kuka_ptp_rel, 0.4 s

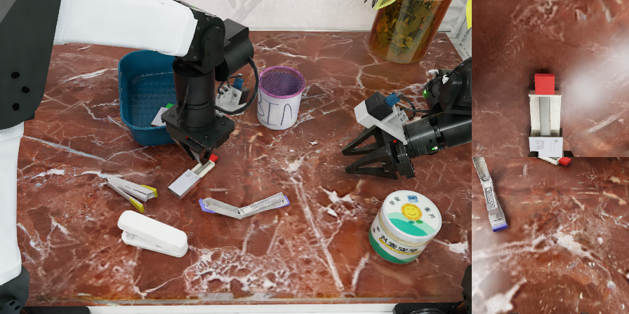R joints -6 106 49 -37 -57 -95, 275 -192 50, 5 85 -53, 100 -6 -1, 38. L joints -40 114 82 -58 0 -1, 281 68 51, 0 0 -100, -63 -77 0, 16. Camera -164 24 571, 65 -2 -76, -1 -100 2

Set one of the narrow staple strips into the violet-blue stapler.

R: PTP_REL {A1 0.00, A2 0.01, A3 0.00, A4 0.03, A5 -0.03, A6 -0.20}
L: PTP_REL {A1 -0.13, A2 -0.10, A3 -0.11, A4 -0.07, A5 -0.11, A6 -0.12}
L: GRIP(13.9)
